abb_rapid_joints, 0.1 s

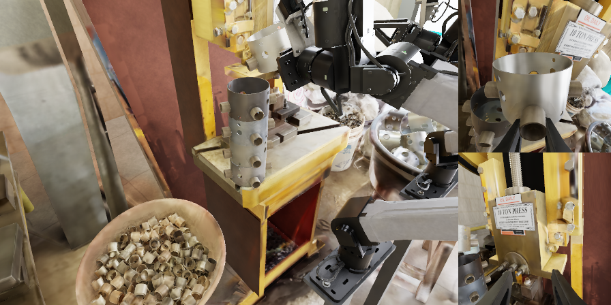R joints -32 38 25 40 -53 26, 261 -186 376, 87 41 28, 45 -89 -7, 44. L joints 11 38 55 -29 35 -12, 252 146 377, 90 -40 -17, -33 -89 32, 25. Camera -134 585 568, 66 -47 -59, -61 -79 -5
T_ROB_R: MoveAbsJ [-31.7,38.2,25.2,40.4,-53.3,26.2], vmax, fine, tool0;
T_ROB_R: g_MoveTo 43.6;
T_ROB_L: MoveAbsJ [10.9,38.0,55.4,-28.7,34.9,-12.4], vmax, fine, tool0;
T_ROB_L: g_MoveTo 25.3;

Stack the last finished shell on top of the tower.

T_ROB_R: g_MoveTo 44.5;
T_ROB_L: MoveAbsJ [17.3,34.8,46.9,-14.4,40.7,-6.7], vmax, fine, tool0;
T_ROB_L: g_MoveTo 0.0;
